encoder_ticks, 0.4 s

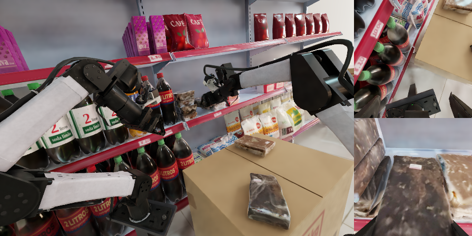R joints 40 130 122 -18 -8 -5, 494 139 647, 60 68 -43, 75 -66 2, 76. L joints -18 36 66 -85 0 0, 120 263 657, 55 -17 -82, -30 -95 0, 92. Camera -252 -8 827, 87 40 -30, 36 -92 -18
2500,3530,3434,1849,1962,1990,76,1839,2453,2795,1077,2043,2043,92

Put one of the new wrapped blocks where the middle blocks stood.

2517,3681,3620,1796,1972,2004,35,1839,2453,2795,1077,2043,2043,92
